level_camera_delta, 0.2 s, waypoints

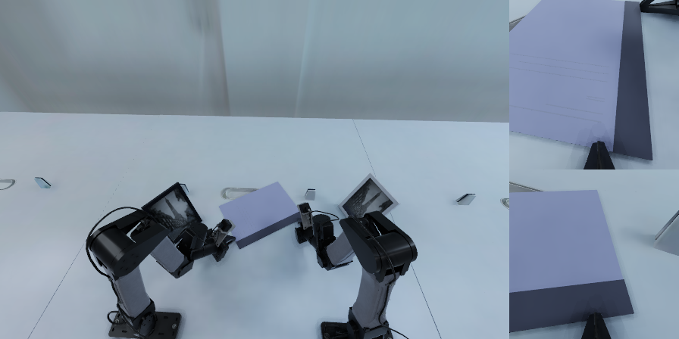R 171 815 471, -27 51 82, 94 -4 34, 0. L -94 815 395, 70 51 50, 60 -2 -80, 0. Camera 828, -1 73 68, 100 1 0

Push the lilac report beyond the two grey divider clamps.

R490506536496507504500 L499505521500488502500
